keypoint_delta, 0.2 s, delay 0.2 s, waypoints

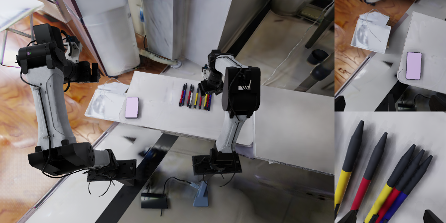R 205 802 511, -1 100 -2, 97 1 23, 74. L -306 537 423, -1 88 47, 100 -2 4, 94. Camera 841, -1 89 46, 100 1 0

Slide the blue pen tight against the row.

R519490489546500437458500567 L500500500504500500495500500
